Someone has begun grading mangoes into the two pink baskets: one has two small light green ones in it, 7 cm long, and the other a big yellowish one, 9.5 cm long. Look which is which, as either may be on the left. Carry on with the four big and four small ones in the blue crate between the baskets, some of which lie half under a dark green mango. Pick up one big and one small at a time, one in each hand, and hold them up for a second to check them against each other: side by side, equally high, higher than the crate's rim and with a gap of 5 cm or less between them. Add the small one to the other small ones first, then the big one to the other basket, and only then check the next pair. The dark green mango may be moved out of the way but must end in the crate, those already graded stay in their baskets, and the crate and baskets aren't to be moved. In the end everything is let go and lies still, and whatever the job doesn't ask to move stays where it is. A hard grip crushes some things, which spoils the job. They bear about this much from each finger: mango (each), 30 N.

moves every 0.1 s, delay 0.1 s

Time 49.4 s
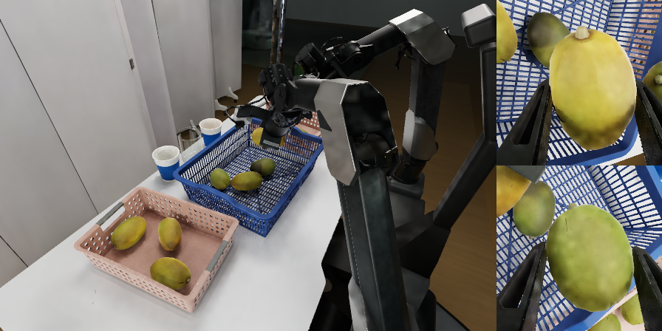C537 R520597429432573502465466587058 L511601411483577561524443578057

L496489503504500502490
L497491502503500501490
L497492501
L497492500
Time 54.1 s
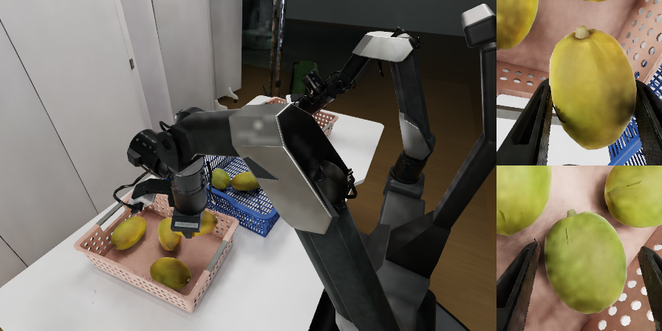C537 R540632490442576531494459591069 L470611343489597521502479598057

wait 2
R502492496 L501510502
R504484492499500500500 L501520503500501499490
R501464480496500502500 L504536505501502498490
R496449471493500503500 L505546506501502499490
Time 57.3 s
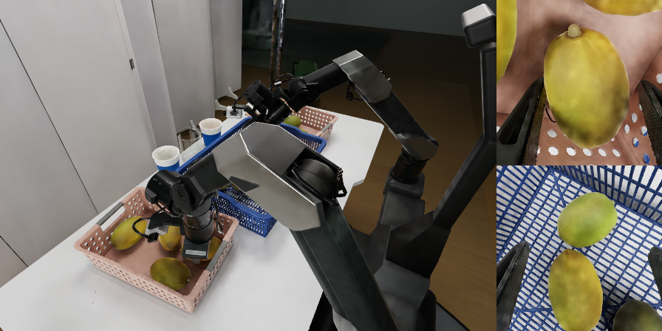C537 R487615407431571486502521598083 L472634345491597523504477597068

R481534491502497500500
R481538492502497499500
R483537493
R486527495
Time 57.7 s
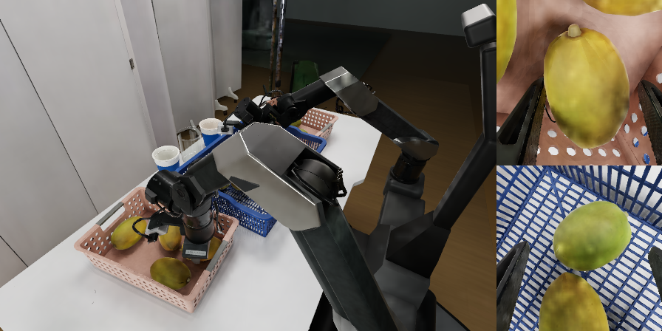C537 R480626404432571485500520598083 L472634345491597523504477597068

R489521497
R493514498501499501493 L499496499
R495509499501499501493 L499491498
R497504499500499500486 L498481497
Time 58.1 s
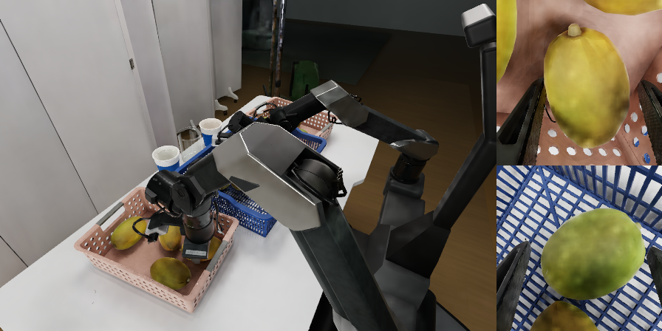C537 R476634403432572485499519598078 L472634345491597523505478597068

R499501500500500500486 L496473498
R500500500500500500486 L497463503501498502500
R500500500500500500486 L499457506501497503500
R500500500500500500493 L505455514501496504512
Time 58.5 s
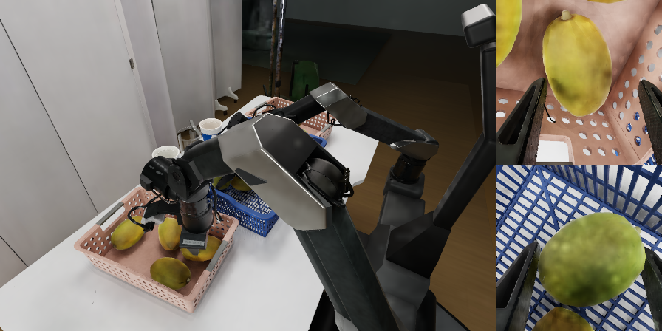C537 R476634403431571485499519598068 L472624345491597523504477597068

R500500500500500500493 L510456522500496505512
R500500500500500500493 L515462530500497506507
L518466535500497506500
R502490501 L521474538500498506500
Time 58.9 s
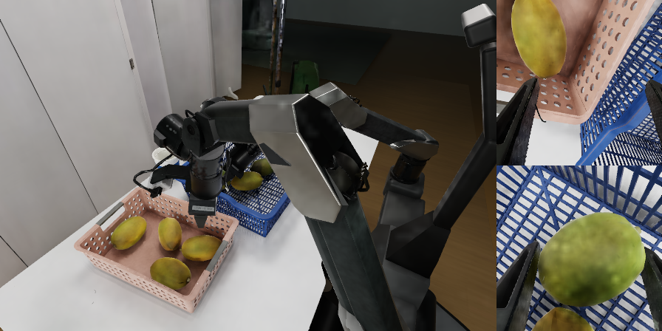C537 R476634403432571485499519598068 L477607355482596522498477597079

R504481502500500502490 L522480541500498506500
R512463507502499503490 L524491542500497505500
R518443512503499505490 L525497543500498505500
R532436523507498505490 L525504543500498505500
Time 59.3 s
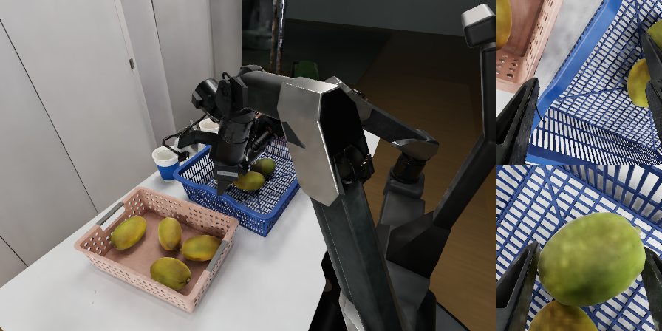C537 R480629404433572486497517598068 L484602369475594522495476597079

R543440532511498505490 L525509543501498505500
R554452539514498503490 L524515540501498505500
R557460540515497502490 L522517538502498505500
R558465539514497502490 L518516531502498504500
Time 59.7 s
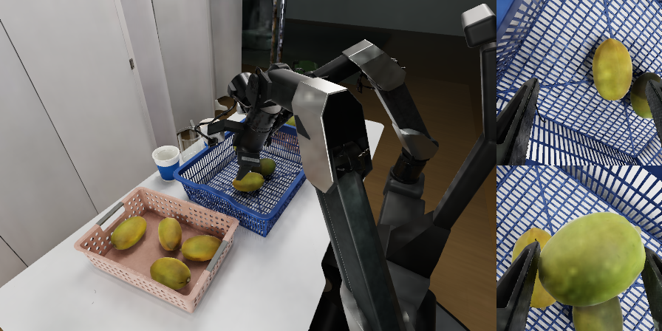C537 R496610415430571494492500600068 L493605384468592522493475596079

R556467539514498502490 L515514525502499503500
R545472532511499502490 L509510517
R535477525508499502490 L506508513501499502500
R522486515505499501490 L503505508
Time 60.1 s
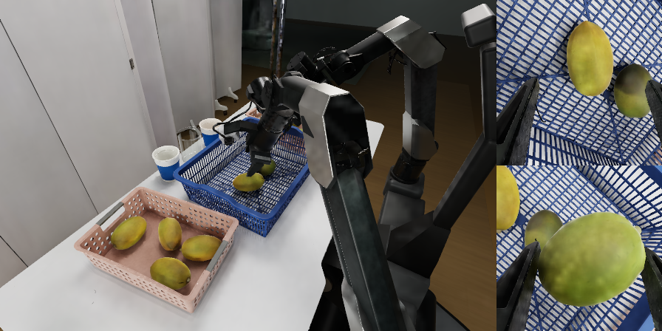C537 R515600428430571503487483598068 L498610393464590523492472596079

R514490510503500501490 L503504506
R505494505 L501501503
R502495503
R500496502
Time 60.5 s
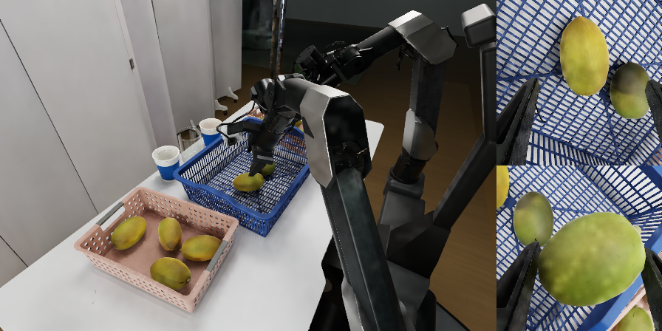C537 R520598431430571505486479597068 L500611395463590523492472596079

R500496502
R499496502
R499496502
R499496501
R500497501
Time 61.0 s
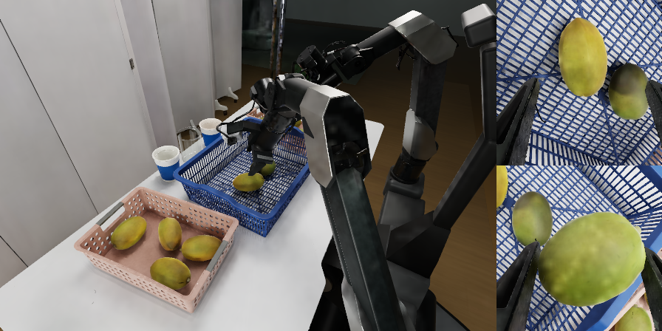C537 R520598432430571506487479597068 L499611395463590524492472596079

R500498501
hold
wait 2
L499507502
L499514504
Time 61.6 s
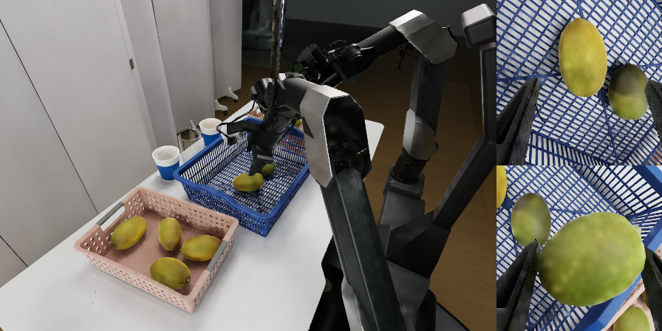C537 R520597432429570506487479597068 L499611395463590524492471595079

L499528506499499499500
L499539507498499498500
L499543507497500497500
L499540506498500497500
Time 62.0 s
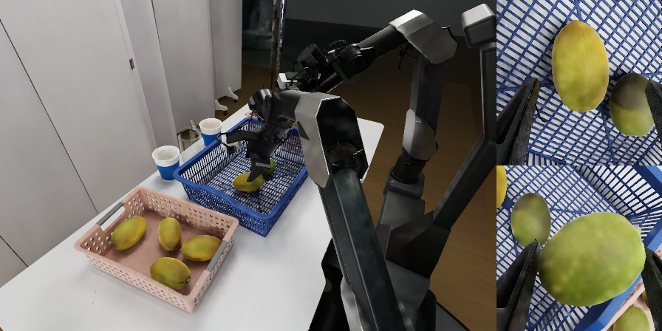C537 R520597432429570506487479597068 L498623398464590523491472596079

L499530505
L499524503
L499516502499500500493
L499510501499500500493
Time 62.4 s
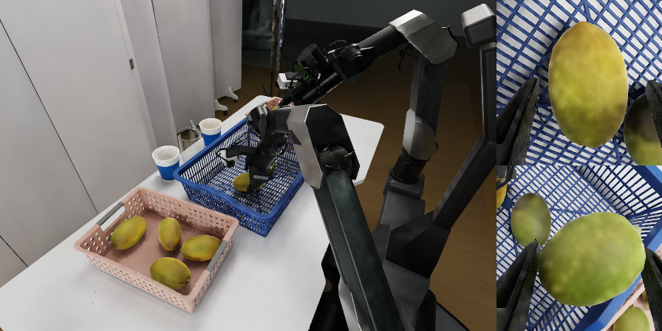C537 R520597432429570506487479597068 L498632400465591522490473596078

L500506501500500499486
L500502501500500500486
L500500500500500500486
L501500500500500500486
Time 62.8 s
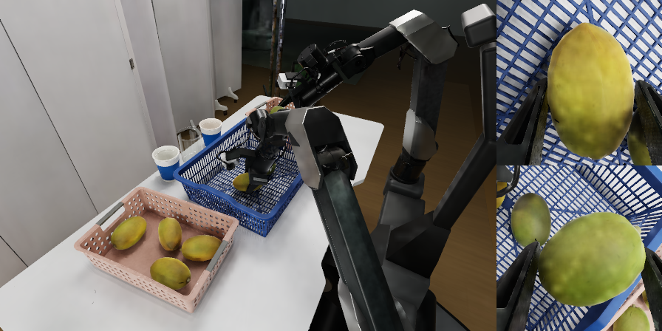C537 R520597432429570506487479597068 L498634400465591521490474596059

L501500500500500500486
L501500500500500500486
L501492500500501500493
L501484499501501500493
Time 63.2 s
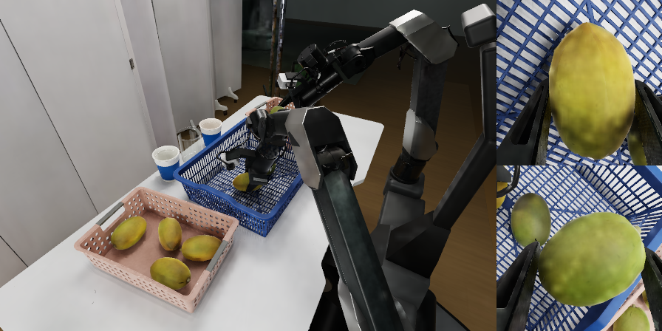C537 R520597432429570506487479597068 L498634400465591521490474596058

L505466504504506500493
L508448510508511501490
L514436520515521503490
L519434527520530504490
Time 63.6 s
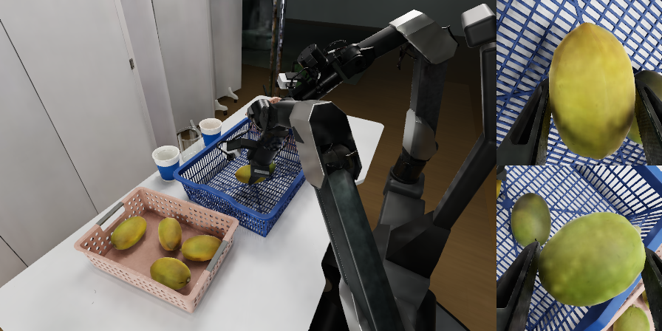C537 R520597432429570506487479597068 L501624402469591529501470596058

L521441528521531504490
L519449525519528503490
L514462519514521502490
L509471514511515502490
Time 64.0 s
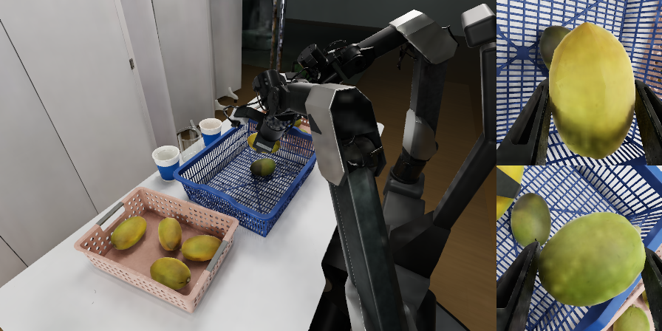C537 R520597432429570506487479597068 L511604413487578561542449575058

L503478509508510502490
L500481506506506502490
L498486503504502501490
L498491501503500501490
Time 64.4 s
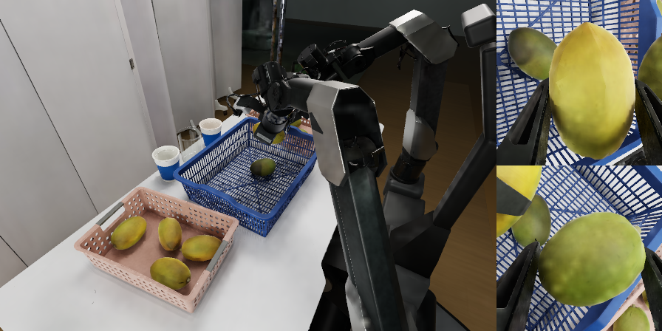C537 R520597432429570506487479597068 L512599416492575566550445567058

L497494500
L497493500
L497492500
L497492500
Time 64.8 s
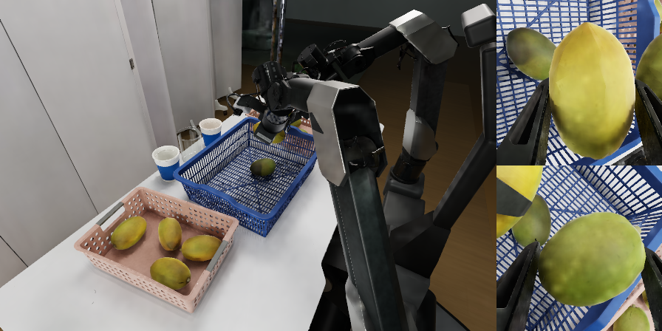C537 R520597432429570506487479597068 L512599416493574567550445567058

L497493501
L498496500
hold
hold
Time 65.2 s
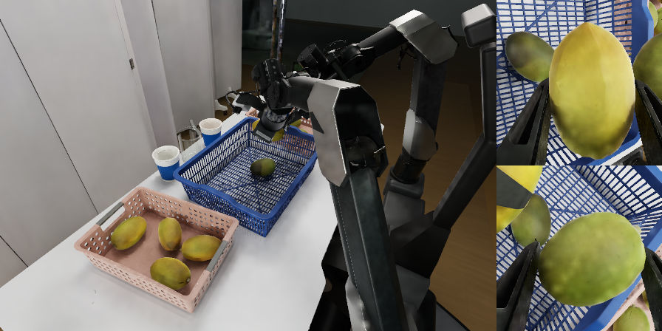C537 R520597432429570506487479597068 L512597416492573568550444566058

hold
hold
hold
hold
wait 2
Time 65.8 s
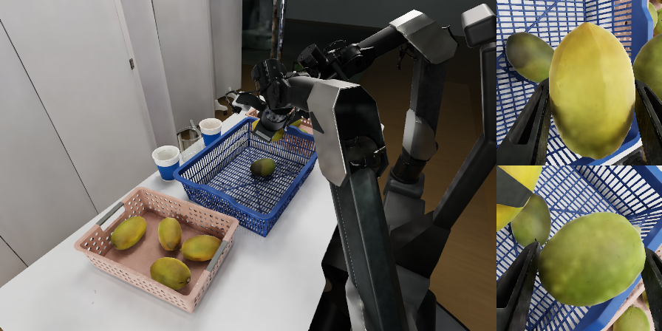C537 R520597432429570506487479597068 L512597416492573568550444566058

hold
hold
hold
hold
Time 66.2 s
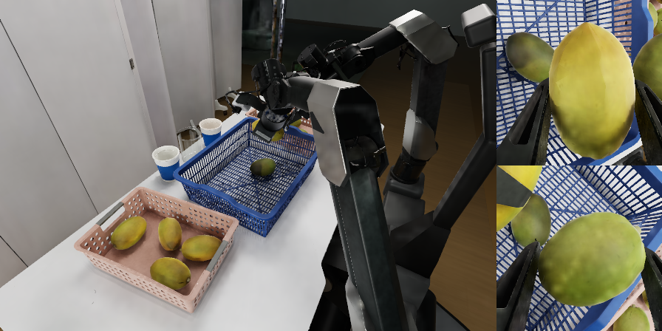C537 R520597432429570506487479597068 L512597416492573568550444566058

hold
hold
R505500506500500498490 L494500494499499500490
R510501513500500496490 L488500487498498500490
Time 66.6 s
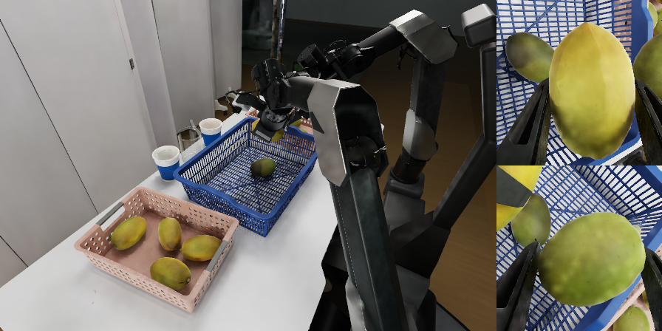C537 R521597432429571506487479597068 L511597416492573568550444566058

R522503529499500491490 L475500473495494501490
R532504540498500487490 L466500462492492502490
R539510552497501484490 L456500452490490502490
R541515555497501483490 L451500447490489502490
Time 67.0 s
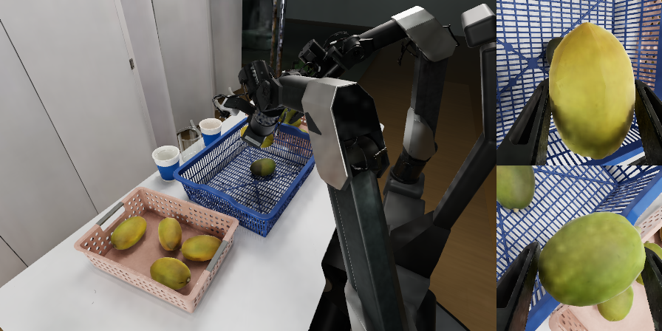C537 R530599443440580503481482597068 L502597405486577562546450573058

R542525555497501482490 L450502445490489502490
R541532553496501481490 L451503446490489501490
R539543548496502482490 L451505446490489501490
R536548545496502483490 L450506446490488502490
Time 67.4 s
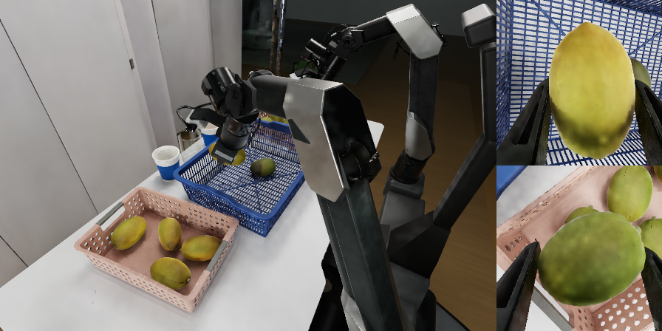C537 R545608463459591500477489597068 L483598385475584548537462585058

R529550532497501487490 L450510447490488502490
R522551522497501489490 L451513448490489502490
R514543510497500493490 L452517448489489502490
R508535504498501496490 L452519447489488502490
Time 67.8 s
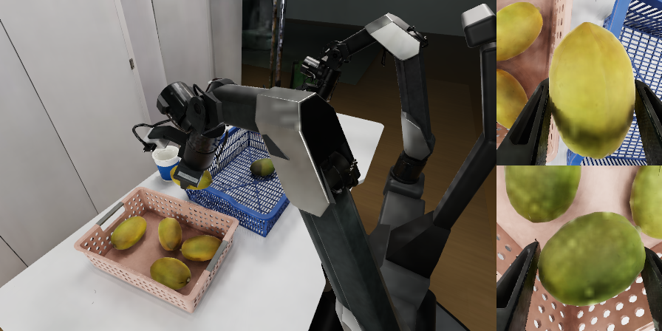C537 R554625476473596498476495597068 L463601364465588533525475594058

R505523501 L455520450490489501490
R504517499 L456521451491489501490
R504511498499500498514 L465519462493491501490
R503508498499500498513 L474515471494493501490
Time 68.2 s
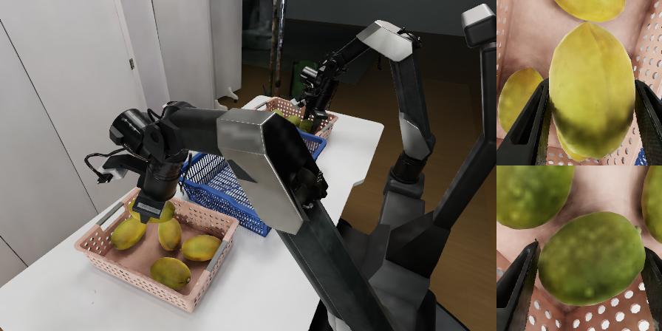C537 R555633477474597498476496597069 L446607345459590516512488599058

R503505498499500498510 L484509483496496501490
R503505498 L490506491
R503504497 L495504496
R503504497 L498503498
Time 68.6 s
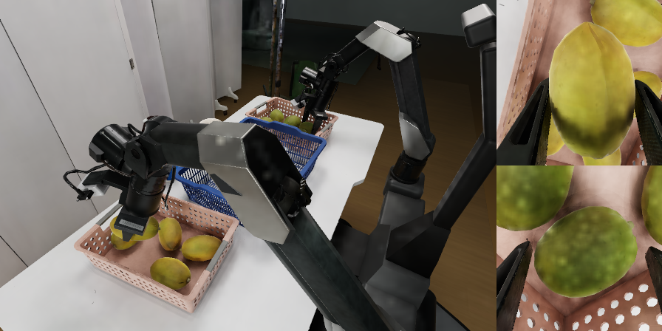C537 R555633477474597498476495597079 L440610339457590510507493599058

R503504497
R503504498
R503504498 L500502500
R502503498
